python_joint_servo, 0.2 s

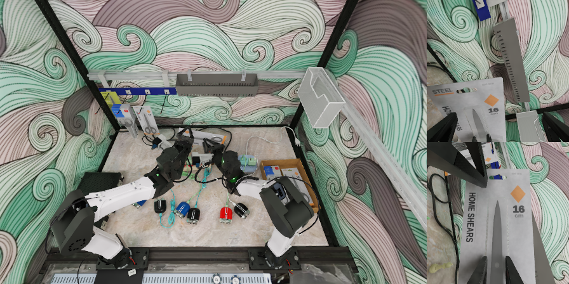R joints 33 99 48 54 -2 -76, 419 -25 248, 82 57 6, 9 -23 97, 20. L joints -45 89 57 31 -37 -72, 403 55 305, 99 -13 -2, -2 -32 95, 95. Camera -108 -69 883, 64 1 -77, 0 -100 -1
right.servo_j([0.570, 1.725, 0.842, 0.942, -0.027, -1.326])
right.gripper.move(0.020)
left.servo_j([-0.778, 1.546, 0.988, 0.544, -0.637, -1.251])
left.gripper.move(0.095)

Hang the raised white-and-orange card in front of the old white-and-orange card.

right.servo_j([0.577, 1.727, 0.879, 1.023, -0.030, -1.328])
right.gripper.move(0.014)
left.gripper.move(0.096)
